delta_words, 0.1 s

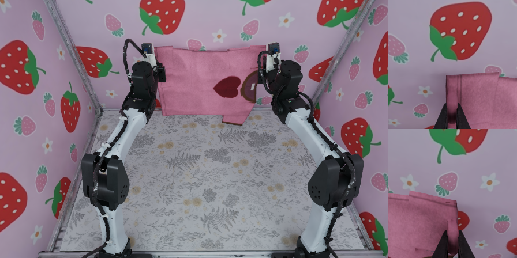R 268 479 725, -6 -6 100, 97 -23 4, 12. L -149 486 729, 1 -4 100, 100 1 -1, 11. Camera 909, 0 77 63, 100 0 0

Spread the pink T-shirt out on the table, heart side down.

R down 4 tipnear 1 close 12 L close 11
